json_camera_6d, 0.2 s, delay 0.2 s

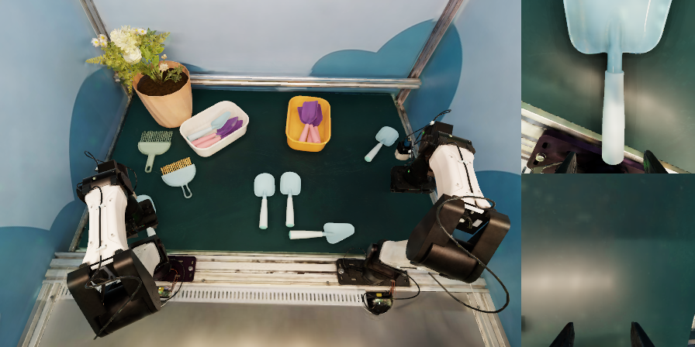R 417 46 814, 4 41 91, 100 0 -5, 43. L -334 160 784, -2 55 84, 87 -40 28, 49. Camera 820, 2 -54 -84
{"right": {"position": [0.417, 0.046, 0.814], "rotation": [0.024, -0.911, 0.412, 0.999, 0.005, -0.049], "gripper": 0.043}, "left": {"position": [-0.334, 0.160, 0.784], "rotation": [-0.489, -0.735, 0.470, 0.872, -0.399, 0.283], "gripper": 0.049}}

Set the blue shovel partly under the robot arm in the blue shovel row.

{"right": {"position": [0.417, 0.046, 0.814], "rotation": [0.024, -0.912, 0.410, 0.999, 0.004, -0.049], "gripper": 0.044}, "left": {"position": [-0.332, 0.171, 0.814], "rotation": [-0.487, -0.742, 0.460, 0.873, -0.398, 0.282], "gripper": 0.050}}
